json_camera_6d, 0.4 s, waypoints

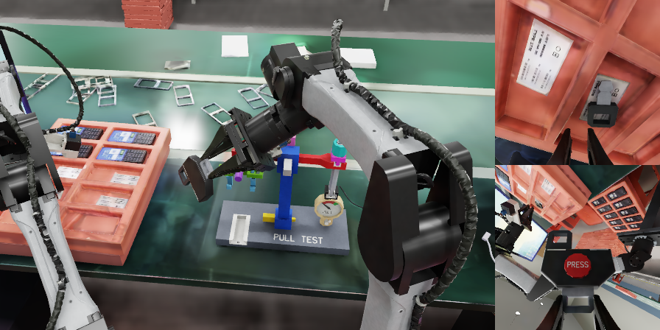R -58 0 696, -81 49 33, 41 87 -27, 30. L -463 24 941, -2 73 68, 31 65 -69, 18. Camera 730, 0 -76 -64
{"right": {"position": [-0.058, 0.000, 0.696], "rotation": [0.425, 0.085, 0.901, 0.409, 0.870, -0.275], "gripper": 0.030}, "left": {"position": [-0.463, 0.024, 0.941], "rotation": [0.950, -0.197, 0.240, 0.310, 0.651, -0.693], "gripper": 0.018}}

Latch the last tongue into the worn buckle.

{"right": {"position": [-0.058, 0.000, 0.696], "rotation": [0.425, 0.086, 0.901, 0.409, 0.870, -0.276], "gripper": 0.000}, "left": {"position": [-0.461, 0.041, 0.940], "rotation": [0.951, -0.206, 0.232, 0.310, 0.614, -0.726], "gripper": 0.019}}
